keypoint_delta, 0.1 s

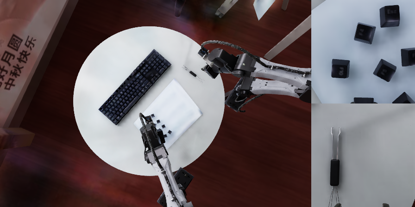R 250 944 292, -36 89 28, 62 0 78, 38. L -17 998 -39, -9 94 32, 97 0 25, 15. Camera 1031, 0 99 11, 100 0 0

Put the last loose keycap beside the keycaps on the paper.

R500500500497500496503500504 L499509502487498499516498507
